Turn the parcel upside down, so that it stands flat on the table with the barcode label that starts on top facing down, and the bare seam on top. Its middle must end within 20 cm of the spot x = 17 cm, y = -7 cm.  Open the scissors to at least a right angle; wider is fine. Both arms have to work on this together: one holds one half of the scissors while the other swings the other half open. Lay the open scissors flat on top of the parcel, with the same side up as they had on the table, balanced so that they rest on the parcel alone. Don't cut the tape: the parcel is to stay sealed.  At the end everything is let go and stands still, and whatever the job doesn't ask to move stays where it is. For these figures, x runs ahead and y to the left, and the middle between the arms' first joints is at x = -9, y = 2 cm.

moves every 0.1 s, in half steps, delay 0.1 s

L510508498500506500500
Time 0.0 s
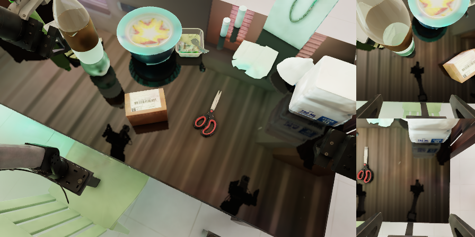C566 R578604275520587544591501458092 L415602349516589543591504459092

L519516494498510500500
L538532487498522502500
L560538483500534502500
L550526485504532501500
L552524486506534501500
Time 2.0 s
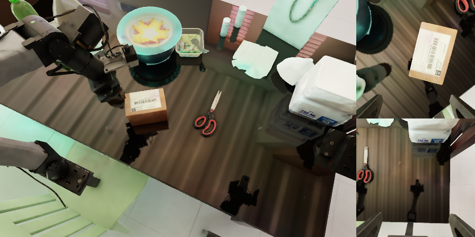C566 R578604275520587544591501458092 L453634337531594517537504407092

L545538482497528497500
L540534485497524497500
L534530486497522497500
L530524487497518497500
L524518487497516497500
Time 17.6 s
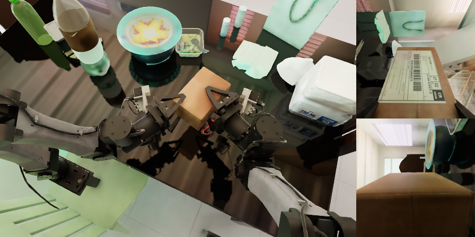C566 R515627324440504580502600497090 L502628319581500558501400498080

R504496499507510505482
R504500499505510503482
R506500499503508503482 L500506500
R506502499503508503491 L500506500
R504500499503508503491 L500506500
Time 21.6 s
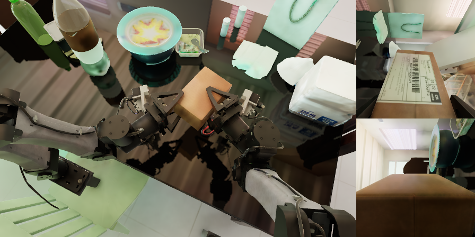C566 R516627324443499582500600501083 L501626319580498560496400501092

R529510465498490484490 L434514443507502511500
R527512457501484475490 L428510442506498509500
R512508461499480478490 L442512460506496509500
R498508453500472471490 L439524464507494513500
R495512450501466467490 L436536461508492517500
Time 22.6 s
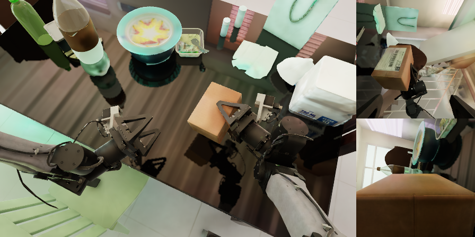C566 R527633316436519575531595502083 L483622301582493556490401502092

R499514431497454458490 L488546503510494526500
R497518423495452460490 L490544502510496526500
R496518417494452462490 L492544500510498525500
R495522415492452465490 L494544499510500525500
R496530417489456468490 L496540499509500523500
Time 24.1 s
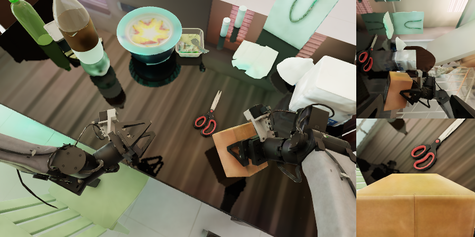C566 R542649294451579536585534541083 L480628301581500558502400497092

R497516415488466466490
R492524410484464467490
R495526411484466465490
R495528413484466467490
R498530416484468467490
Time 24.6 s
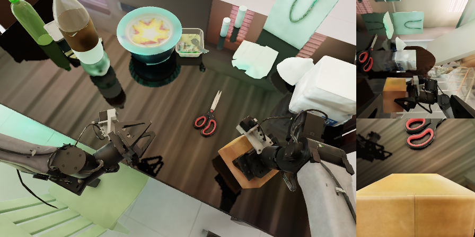C566 R547654286470591529582510556083 L480628301581500558502400497092

R497532431486474474490
R496534444488482482490
R492528457490488492490
R488522466493492497490
R486516472494492501490
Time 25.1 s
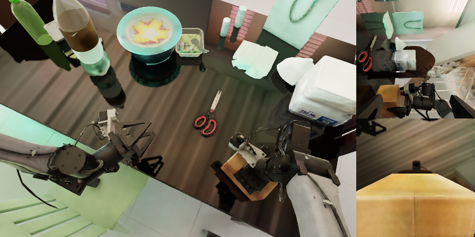C566 R549660278482596522576499565083 L480628301581499558501400497092

R482516473493494504490
R482516473493494506490
R479516472491496506490
R478518468490496508490
R478518468490496508490
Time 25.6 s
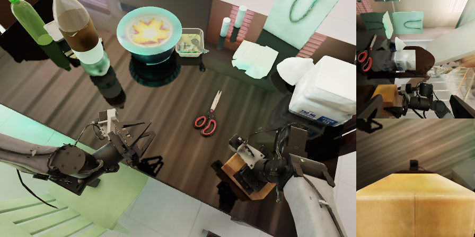C566 R550663279484596524575496566083 L480628301581499558501400497092

R478516468490496508490
R478512468490496508490
R479508470488496509490
R478508468488496509490
R478508468488496509490
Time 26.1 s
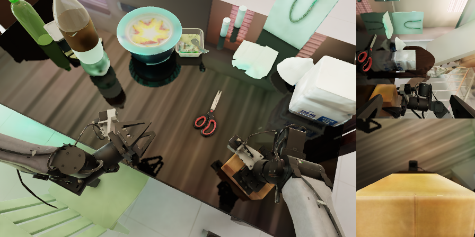C566 R550664279485596524575495566083 L480628301581499558501400497092

R478508468488496509490
R478506468488496509490
R481504471490496508490
R482504473490498508490
R484504475490500508490
R485502479492500508490
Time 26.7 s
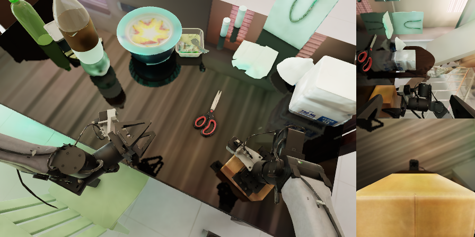C566 R549665278484596523574497567083 L480628301581499558501400497092

R488502484493500506490
R489502486495500505490
R492502490495502505490
R492502492
R495502495
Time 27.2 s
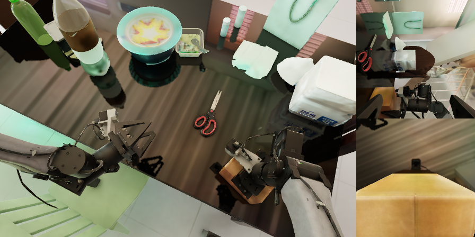C566 R548665276482596520573499568083 L480628301581499558501400497092

R495502497
hold
hold
hold
hold
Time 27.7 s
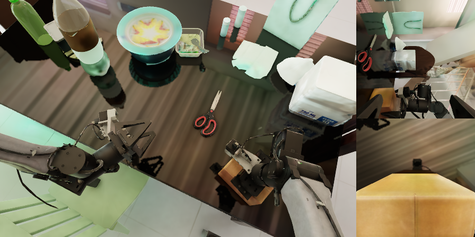C566 R547665275481596519574501568083 L480628301581499558501400497092

hold
hold
R500500502502500500514
R500500502502498500510
R502500502502498500508
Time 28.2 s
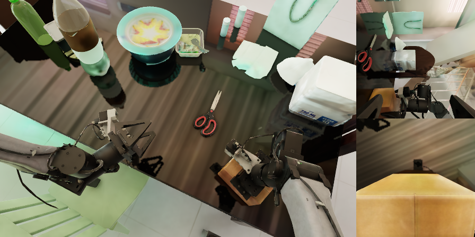C566 R546665275480596519574503567088 L480628301581499558501400497092

R510496510505498495500
R510496510505498495500
R510498510505498495500
R512486508505498495500
R513474505503498495500
R520442498503498495500
R523410493503498495500
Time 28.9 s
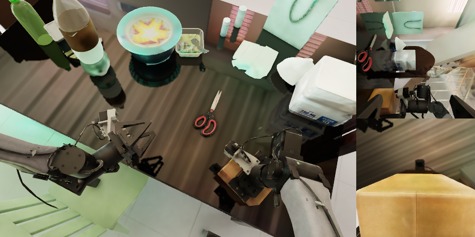C566 R546665274479596518574504567092 L480628301581499558501400497092

R527388492505502495500
R524384488503506495500
R509416504499518496500
R498446519497530497500
R488478538497544497500
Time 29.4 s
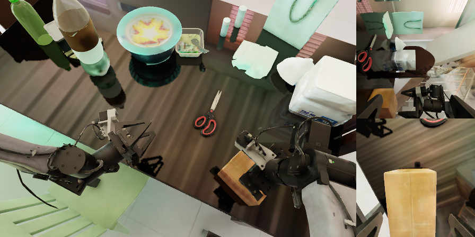C566 R549647275480596521577502564092 L480628301581499558501400497092

R486494554497552497500
R491506570499560494500
R498512584502566491500
R501512596508568488500
R503512606511570485500
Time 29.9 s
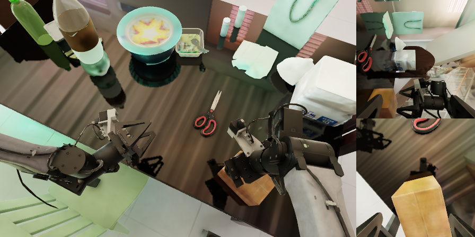C566 R540648280483597517590509542092 L480628301581499558501400497092

R502514610513570485491
R502516610515570486491
R502516610517570486482
R500514611517570486482
R499514613517570486482
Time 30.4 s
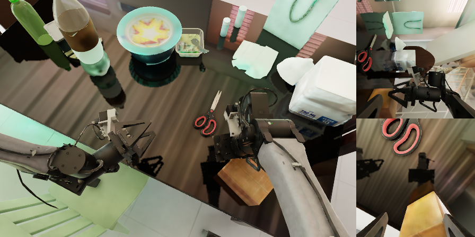C566 R535654293492598518599506508073 L480628301581499558501400497092

R499516613517570486482
R500516609517570486482
R500514602517564486482
R505506585517552486482
R508510572518544488482
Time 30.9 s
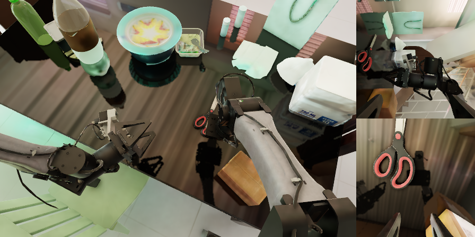C566 R529660306502598518596503473039 L480628301581499558501400497092

R512512563516536488487
R512514561515530486494
R511512559515526486500
R511508557515520486500
R514506552516516488500
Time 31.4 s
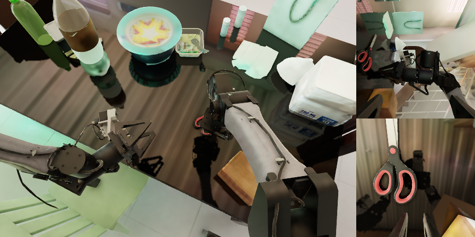C566 R528664311507598517590501457023 L480628301581499558501400497092

R515508550516514488500
R516512546516512488500
R516514544515510486500
R515510542513508487500
R517508537511506487500
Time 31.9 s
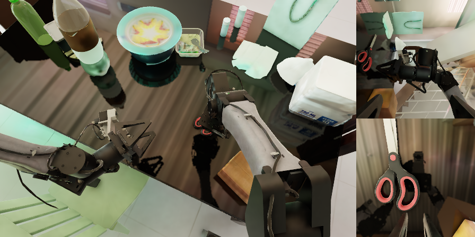C566 R527666313508598518588502453023 L480628301581499558501400497092

R518506533511506487500
R518502533511506487500
R518502535513506487500
R518502533511504487500
R515500529512504489500
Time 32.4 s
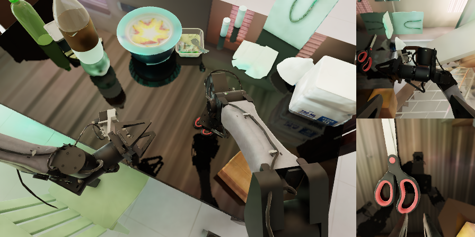C566 R528667314509598519588501452023 L480628301581499558501400497092

R511496522508502492500
R508494517507502494500
R502494510
R501498504
hold
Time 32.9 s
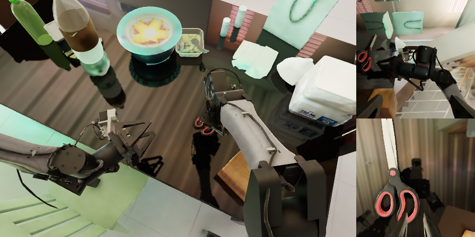C566 R530667318514596523587500451023 L480628301581499558501400497092

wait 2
R501506494
R502512489498504500500
R502526489
R502538489
R503542487
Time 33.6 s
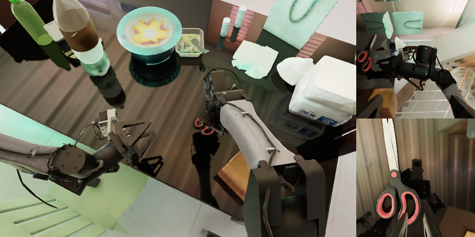C566 R530667319514596524586500450023 L480628301581499558501400497092

R503542485
R501536487
R501534487
R501534487
R503532487
